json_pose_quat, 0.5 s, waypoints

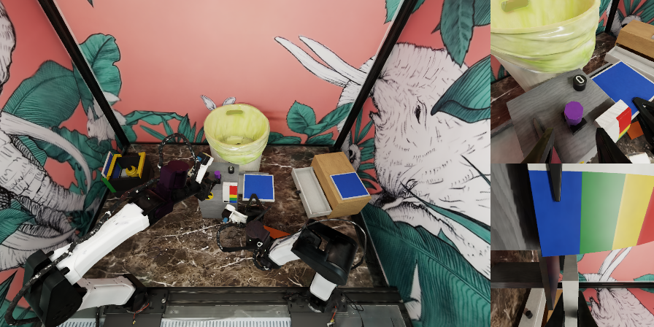R 315 -93 167, 100 -4 -1, 1 -1 100, 9. L 336 64 266, 70 -54 -47, -61 -79 0, 42. Camera -122 -35 904, 63 -3 -77, -1 -100 3
{"right": {"position": [0.315, -0.093, 0.167], "rotation": [0.506, 0.512, 0.491, 0.492], "gripper": 0.009}, "left": {"position": [0.336, 0.064, 0.266], "rotation": [0.164, 0.812, -0.280, 0.486], "gripper": 0.042}}

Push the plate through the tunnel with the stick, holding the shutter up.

{"right": {"position": [0.320, -0.088, 0.155], "rotation": [0.506, 0.512, 0.492, 0.490], "gripper": 0.000}, "left": {"position": [0.337, 0.064, 0.266], "rotation": [0.166, 0.811, -0.279, 0.486]}}
